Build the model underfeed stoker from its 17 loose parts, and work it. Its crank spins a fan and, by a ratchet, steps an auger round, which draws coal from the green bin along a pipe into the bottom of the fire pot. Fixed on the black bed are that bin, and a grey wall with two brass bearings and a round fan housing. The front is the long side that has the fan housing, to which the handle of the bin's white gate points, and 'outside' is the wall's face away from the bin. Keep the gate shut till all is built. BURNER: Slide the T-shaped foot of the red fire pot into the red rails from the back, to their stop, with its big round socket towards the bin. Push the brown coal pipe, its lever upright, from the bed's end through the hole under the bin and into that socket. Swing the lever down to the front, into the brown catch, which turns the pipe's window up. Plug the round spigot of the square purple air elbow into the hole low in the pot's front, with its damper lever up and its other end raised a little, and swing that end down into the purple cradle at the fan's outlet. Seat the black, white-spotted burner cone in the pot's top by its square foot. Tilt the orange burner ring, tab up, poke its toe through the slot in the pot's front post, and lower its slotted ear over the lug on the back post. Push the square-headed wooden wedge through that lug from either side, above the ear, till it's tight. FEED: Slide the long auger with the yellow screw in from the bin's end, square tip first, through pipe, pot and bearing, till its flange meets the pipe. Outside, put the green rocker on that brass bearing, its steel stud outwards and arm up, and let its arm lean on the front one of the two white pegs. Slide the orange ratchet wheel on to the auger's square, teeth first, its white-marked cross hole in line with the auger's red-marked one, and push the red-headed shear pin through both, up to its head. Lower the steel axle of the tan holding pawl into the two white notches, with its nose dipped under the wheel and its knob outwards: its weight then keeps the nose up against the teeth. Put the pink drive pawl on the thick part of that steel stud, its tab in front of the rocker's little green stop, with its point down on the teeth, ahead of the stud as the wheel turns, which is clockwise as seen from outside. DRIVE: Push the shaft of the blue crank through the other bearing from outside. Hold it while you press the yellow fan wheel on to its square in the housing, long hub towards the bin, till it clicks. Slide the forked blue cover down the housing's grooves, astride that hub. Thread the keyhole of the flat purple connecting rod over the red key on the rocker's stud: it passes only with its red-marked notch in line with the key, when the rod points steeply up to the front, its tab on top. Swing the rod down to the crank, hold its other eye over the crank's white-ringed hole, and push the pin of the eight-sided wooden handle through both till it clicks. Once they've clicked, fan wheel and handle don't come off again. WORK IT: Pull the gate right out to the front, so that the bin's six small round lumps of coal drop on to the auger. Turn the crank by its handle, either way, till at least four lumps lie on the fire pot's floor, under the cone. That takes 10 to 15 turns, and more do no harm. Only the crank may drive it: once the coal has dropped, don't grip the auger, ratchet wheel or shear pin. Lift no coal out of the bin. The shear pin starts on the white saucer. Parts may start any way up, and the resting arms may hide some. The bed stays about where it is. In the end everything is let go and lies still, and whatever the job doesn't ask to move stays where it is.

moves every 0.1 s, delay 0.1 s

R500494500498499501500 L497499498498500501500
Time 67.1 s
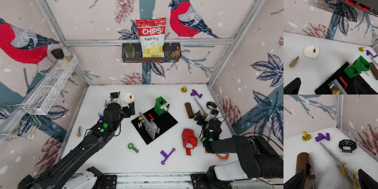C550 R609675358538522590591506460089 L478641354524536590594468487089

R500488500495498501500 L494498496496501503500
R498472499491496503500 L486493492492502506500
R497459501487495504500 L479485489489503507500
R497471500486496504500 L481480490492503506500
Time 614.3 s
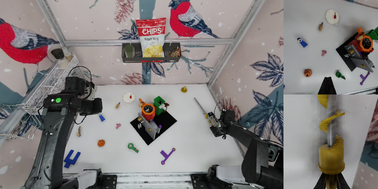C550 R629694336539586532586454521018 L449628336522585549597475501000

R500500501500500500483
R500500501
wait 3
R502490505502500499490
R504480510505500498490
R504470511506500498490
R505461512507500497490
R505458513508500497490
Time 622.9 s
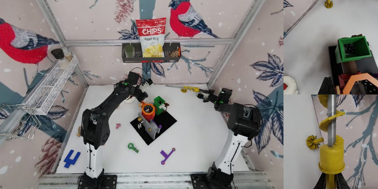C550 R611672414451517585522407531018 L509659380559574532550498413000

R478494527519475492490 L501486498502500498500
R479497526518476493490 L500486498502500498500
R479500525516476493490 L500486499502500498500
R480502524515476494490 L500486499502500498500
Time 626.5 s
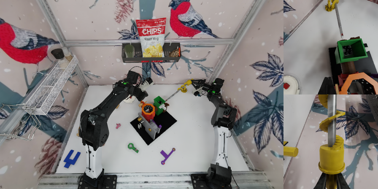C550 R601669432420497560495401488018 L509656379560572534550499413000

R500513500495501501490
R499516499494501502490
R499518499493501502490
R499517498493501502490
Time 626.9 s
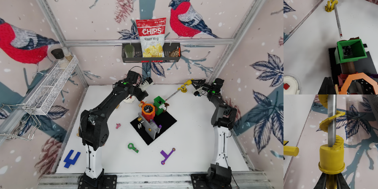C550 R601670433420497560495401490018 L509655379561572534550499413000

R499514499495500502490
R499507499497499501490
R498500499500499500490
hold
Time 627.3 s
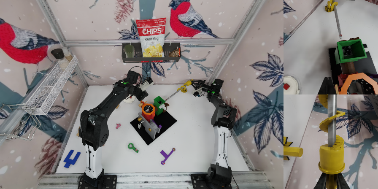C550 R601671433421498561496400491018 L509655379561572534550499413000

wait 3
R495502496
R492503494
R485505488
R479497484502499501490
R476485483504499501490
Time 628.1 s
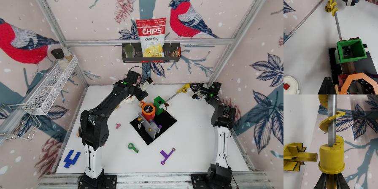C550 R599680430421500561498400498018 L509655379561572534550499413000

R476478484507499501490
R476479484507499501490
R478485484505500503490
R479487484504500503490
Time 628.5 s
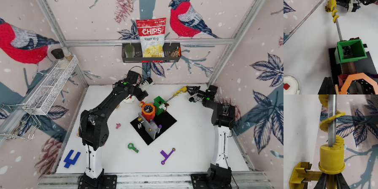C550 R591682425420499560501400499018 L509655379561572534550499413000

R479486484504501502490
R477481483505501500490
R475477482507500499490
R474476482507500498490
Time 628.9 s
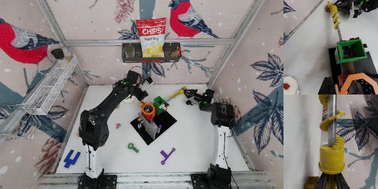C550 R583684418420498560504400502018 L509655379561572534550499413000

R477477483507500499490
R485479488506501499490
R489480491506502499490
R491482492505502499490
